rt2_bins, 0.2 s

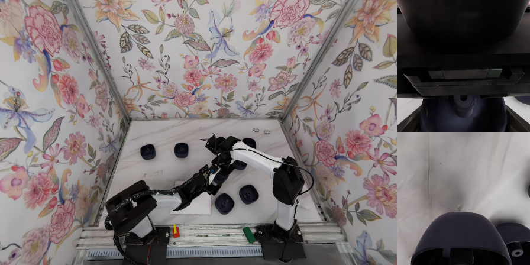R 267 -50 107, 2 0 -100, -75 -66 -2, 46. L 243 -22 116, 60 -71 -37, -76 -65 -1, 83. Camera -126 75 910, 64 -1 -77, -2 -100 0

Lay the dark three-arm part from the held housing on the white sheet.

0 128 128 128 128 128 128 135 127 128 128 128 128 128 65
